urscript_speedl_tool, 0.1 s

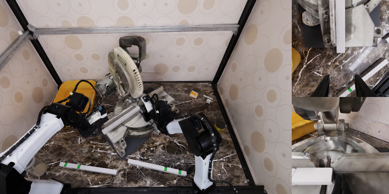R -26 780 572, -61 36 71, 76 1 65, 0. L -260 710 387, 23 95 20, 65 0 -76, 44. Camera 882, -1 77 64, 100 1 0

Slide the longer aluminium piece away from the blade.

speedl(in_tool([0.000, 0.000, 0.000, 0.00, 0.00, 0.00]), a=5) # right
rq_move(255) # right
speedl(in_tool([0.000, 0.000, 0.000, 0.00, 0.00, 0.00]), a=5) # left
rq_move(140) # left
